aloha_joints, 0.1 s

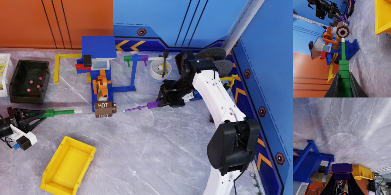R joints 7 117 105 -73 -26 86, 397 -184 132, 3 43 -90, -98 -17 -11, 20. L joints 16 100 41 21 78 108, 359 234 123, 42 -90 -14, -36 -3 -93, 20. Camera 6 2 847, 50 -16 -85, -9 -99 14
[0.276, 1.742, 0.711, 0.361, 1.360, 1.892, 0.21, 0.122, 2.038, 1.825, -1.270, -0.448, 1.510, 0.21]

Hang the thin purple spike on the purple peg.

[0.276, 1.742, 0.711, 0.361, 1.360, 1.892, 0.08, 0.164, 1.951, 1.786, -1.211, -0.293, 1.403, 0.07]
